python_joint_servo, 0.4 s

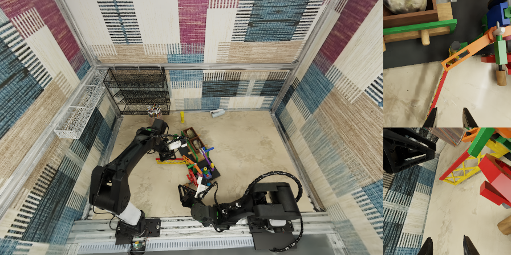R joints 88 106 37 48 50 77, 146 99 109, 78 57 -24, 11 -51 -85, 33. L joints -18 91 74 -58 22 53, 301 146 146, 9 -41 -91, -96 -28 3, 27. Camera -111 61 889, 62 -2 -78, -3 -100 0
right.servo_j([1.538, 1.846, 0.653, 0.842, 0.870, 1.342])
right.gripper.move(0.033)
left.servo_j([-0.313, 1.597, 1.284, -1.016, 0.379, 0.930])
left.gripper.move(0.027)

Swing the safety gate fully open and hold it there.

right.servo_j([1.507, 1.910, 0.812, 0.564, 0.811, 1.084])
right.gripper.move(0.034)
left.servo_j([-0.161, 1.960, 1.628, -1.426, 0.315, 1.313])
left.gripper.move(0.028)
